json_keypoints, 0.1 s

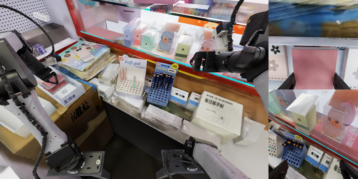R 277 -276 196, 82 0 -58, 0 -100 0, 93. L 371 437 16, 17 -9 -98, -53 -85 -2, 65. Camera -82 2 454, 65 -2 -76, -2 -100 1
{"right": {"points": [178.6, -275.4, 265.4, 276.9, -219.2, 196.2, 276.7, -332.4, 196.7]}, "left": {"points": [350.3, 447.9, 133.8, 348.5, 400.9, 15.4, 393.7, 473.4, 16.8]}}

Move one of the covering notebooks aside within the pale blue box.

{"right": {"points": [178.6, -275.4, 265.5, 276.9, -219.2, 196.3, 276.7, -332.4, 196.7]}, "left": {"points": [351.7, 453.9, 118.1, 350.3, 408.5, 0.2, 394.3, 474.1, 0.9]}}
